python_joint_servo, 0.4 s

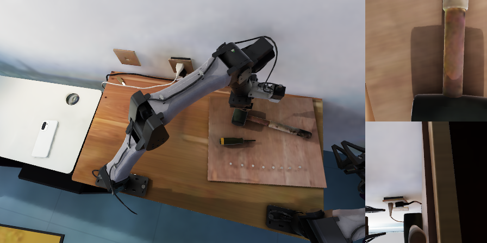R joints -58 145 71 -89 -77 -71, 278 -436 15, 72 70 -6, -6 -2 -100, 51. L joints -44 137 136 -72 16 48, 347 -90 119, 1 -38 -92, -100 8 -4, 55. Camera 54 9 722, 29 16 -94, 21 -97 -11
right.servo_j([-1.009, 2.523, 1.244, -1.553, -1.339, -1.248])
right.gripper.move(0.051)
left.servo_j([-0.772, 2.392, 2.369, -1.251, 0.280, 0.843])
left.gripper.move(0.055)

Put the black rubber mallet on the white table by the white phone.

right.servo_j([-1.009, 2.514, 1.238, -1.566, -1.329, -1.226])
right.gripper.move(0.050)
left.servo_j([-0.775, 2.400, 2.382, -1.297, 0.314, 0.865])
